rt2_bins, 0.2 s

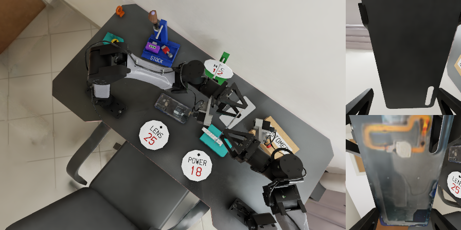R 147 -79 286, 0 99 -14, -4 -14 -99, 70. L 239 -65 288, -4 -99 14, -2 -14 -99, 91. Camera -6 7 952, 15 12 -98, 63 -78 0

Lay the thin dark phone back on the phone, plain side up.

0 127 128 128 127 129 129 108 128 128 128 128 128 128 0
